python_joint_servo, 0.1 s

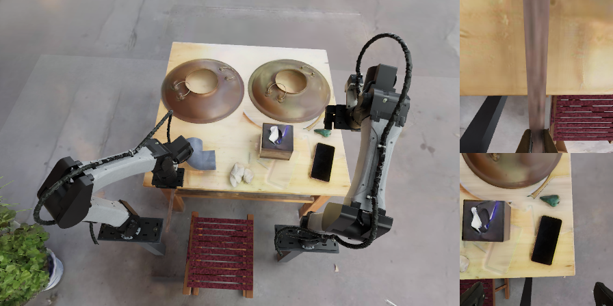R joints -14 77 98 -84 -5 -11, 273 -350 784, 45 -2 -89, -2 -100 1, 93. L joints -41 77 43 -56 1 -41, 147 169 526, -1 -1 -100, 0 -100 1, 11. Camera -193 -42 1437, 47 2 -88, 5 -100 1
right.servo_j([-0.240, 1.344, 1.711, -1.472, -0.088, -0.198])
right.gripper.move(0.093)
left.servo_j([-0.716, 1.347, 0.751, -0.978, 0.010, -0.716])
left.gripper.move(0.011)

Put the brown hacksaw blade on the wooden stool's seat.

left.servo_j([-1.054, 1.215, 0.683, -1.036, 0.003, -1.095])
left.gripper.move(0.000)
